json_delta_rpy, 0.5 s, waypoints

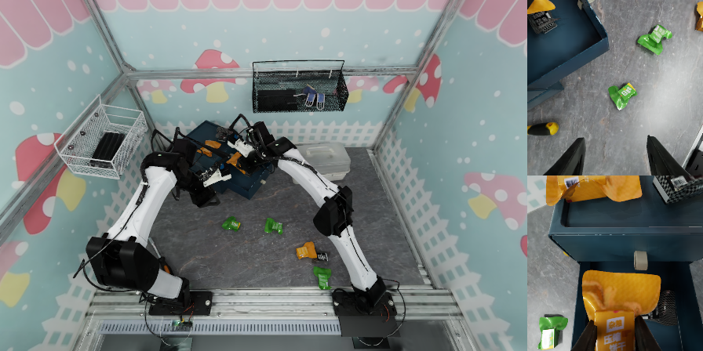R 450 118 208, 36 59 -72, 85 -52 0, 30. L 291 203 218, 19 -39 -90, -90 -45 1, 57. Camera -136 30 859, 63 0 -78, 0 -100 0

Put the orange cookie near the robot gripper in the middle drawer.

{"right": {"position": {"x": -1.0, "y": 3.2, "z": -9.0}, "rotation": {"roll": -0.8, "pitch": 0.5, "yaw": -0.3}, "grip": 0.00}, "left": {"position": {"x": -0.2, "y": 0.0, "z": 0.0}, "grip": 0.63}}
